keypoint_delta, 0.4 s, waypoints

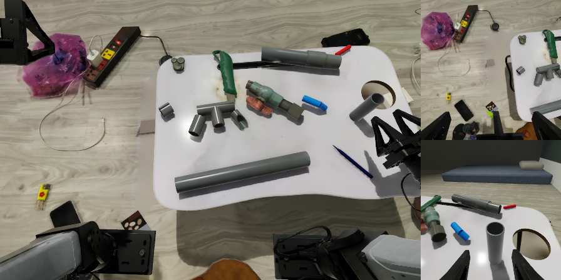R 359 464 211, -31 17 94, 95 3 31, 51. L -264 247 221, 4 89 45, 100 -2 -7, 95. Camera 556, -2 94 34, 100 2 0

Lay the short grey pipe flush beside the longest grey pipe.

R491527542511503504503500499
